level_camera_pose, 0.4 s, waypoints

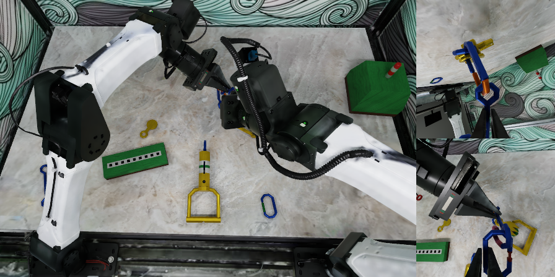R 45 498 324, -32 65 69, 95 22 23, 6. L 32 553 396, 75 62 -22, 52 -35 78, 6. Camera 698, -2 91 42, 100 2 0
R511624331468565569595522523006 L508638349575562478552465578006

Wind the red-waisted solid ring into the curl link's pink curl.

R513626329468580551594524523000 L508638349572567482555461573000
